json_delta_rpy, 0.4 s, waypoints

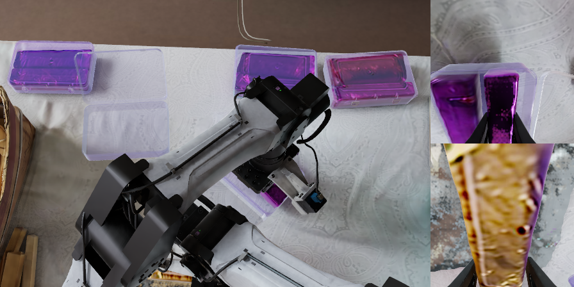R 168 -24 39, 0 -1 -100, 100 -8 0, 51. L 327 -95 47, -6 -1 -100, -74 67 4, 26. Camera 61 -27 816, 40 2 -92, 5 -100 0

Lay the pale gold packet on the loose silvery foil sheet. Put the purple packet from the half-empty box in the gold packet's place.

{"right": {"position": {"x": -1.5, "y": -0.3, "z": 2.3}, "rotation": {"roll": 0.2, "pitch": 0.1, "yaw": -0.9}, "grip": 0.55}, "left": {"position": {"x": 2.7, "y": -0.8, "z": -16.5}, "rotation": {"roll": -5.6, "pitch": 4.0, "yaw": 1.0}, "grip": 0.00}}
